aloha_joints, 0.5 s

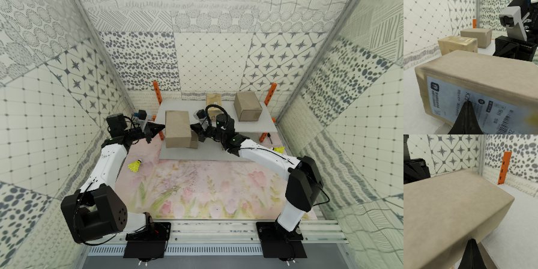R joints 40 106 85 11 -21 -5, 404 106 306, 47 86 -17, 88 -48 1, 0. L joints 15 84 70 -13 74 29, 388 244 324, 48 -87 -13, -87 -49 -2, 0. Camera -36 57 783, 63 0 -77, 0 -100 0
[0.270, 1.472, 1.218, -0.219, 1.297, 0.498, 0.00, 0.700, 1.843, 1.491, 0.187, -0.368, -0.092, 0.00]

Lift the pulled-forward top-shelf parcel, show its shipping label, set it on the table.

[0.151, 1.249, 1.044, -0.495, 1.325, 0.746, 0.00, 0.674, 1.585, 1.197, 0.207, -0.625, -0.200, 0.00]
